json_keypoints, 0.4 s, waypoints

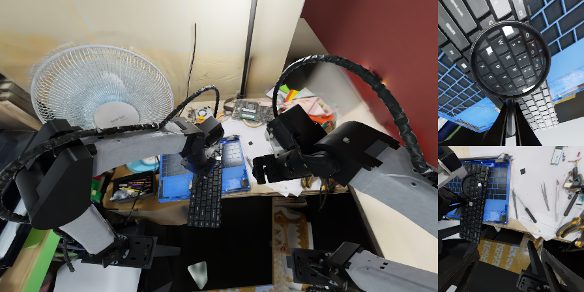R 219 -128 163, 25 21 -95, 27 -95 -14, 93. L 255 82 35, 0 -5 -100, -42 -90 5, 13. Camera 17 -15 623, 51 7 -86, 7 -100 -4
{"right": {"points": [189.3, -153.0, 276.2, 203.6, -74.3, 170.5, 234.5, -181.8, 154.9]}, "left": {"points": [255.0, 88.3, 155.2, 248.3, 66.9, 36.1, 262.1, 96.4, 34.5]}}

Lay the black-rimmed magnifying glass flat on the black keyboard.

{"right": {"points": [189.2, -153.2, 276.1, 203.7, -74.2, 170.5, 234.6, -181.8, 154.8]}, "left": {"points": [237.7, 88.3, 163.3, 242.5, 70.5, 44.3, 249.5, 89.2, 43.4]}}
